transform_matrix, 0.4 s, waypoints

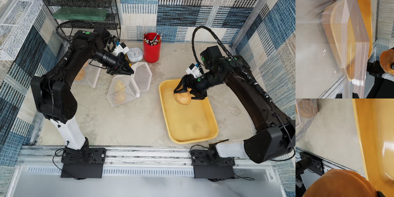R 231 -136 222, -1 58 -81, -9 -81 -58, 65. L 329 92 235, -9 -78 -62, -11 -61 78, 8. Camera -108 20 832, 46 -1 -89, 1 -100 2
right matrix: 0.996 -0.089 -0.011 0.231 -0.066 -0.810 0.583 -0.136 -0.061 -0.580 -0.812 0.222; gripper: 0.065
left matrix: 0.990 -0.110 -0.093 0.329 -0.141 -0.611 -0.779 0.092 0.028 0.784 -0.620 0.235; gripper: 0.008

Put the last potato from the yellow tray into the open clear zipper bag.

right matrix: 0.901 -0.392 0.187 0.306 -0.410 -0.629 0.661 -0.021 -0.141 -0.672 -0.727 0.257; gripper: 0.060
left matrix: 0.990 -0.110 -0.094 0.329 -0.142 -0.611 -0.779 0.092 0.029 0.784 -0.620 0.235; gripper: 0.000
